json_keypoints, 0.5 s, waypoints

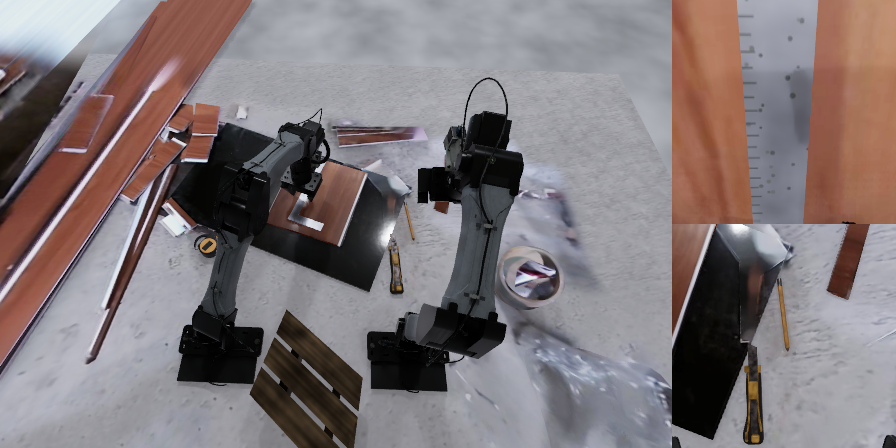R 271 -267 308, 44 2 -90, 2 -100 -1, 92. L 425 60 38, -2 1 -100, -33 -94 0, 56. Camera -168 -41 943, 48 0 -88, 3 -100 2
{"right": {"points": [217.8, -269.5, 415.4, 269.9, -211.3, 308.5, 271.6, -323.5, 307.1]}, "left": {"points": [427.4, 59.3, 157.5, 412.4, 24.7, 37.5, 437.3, 96.3, 37.7]}}

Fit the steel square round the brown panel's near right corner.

{"left": {"points": [423.1, 61.6, 143.8, 407.7, 26.7, 23.7, 432.0, 99.2, 23.9]}}
